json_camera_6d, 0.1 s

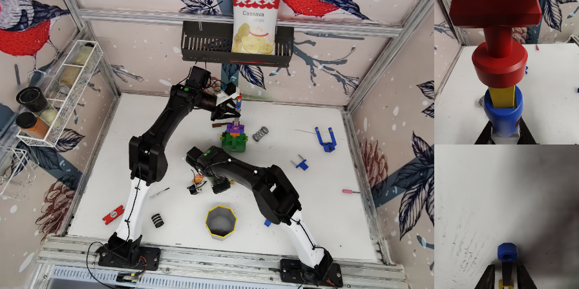R 22 161 983, 23 43 87, -34 -81 48, 20. L 73 -117 902, 91 28 29, -9 85 -52, 18. Camera 935, 1 -53 -85
{"right": {"position": [0.022, 0.161, 0.983], "rotation": [-0.911, 0.409, 0.042, -0.340, -0.807, 0.483], "gripper": 0.020}, "left": {"position": [0.073, -0.117, 0.902], "rotation": [0.395, -0.444, -0.804, -0.093, 0.851, -0.516], "gripper": 0.018}}

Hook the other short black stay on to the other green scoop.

{"right": {"position": [0.021, 0.159, 0.979], "rotation": [-0.911, 0.409, 0.042, -0.340, -0.807, 0.483], "gripper": 0.000}, "left": {"position": [0.073, -0.118, 0.902], "rotation": [0.395, -0.444, -0.804, -0.093, 0.852, -0.516], "gripper": 0.005}}
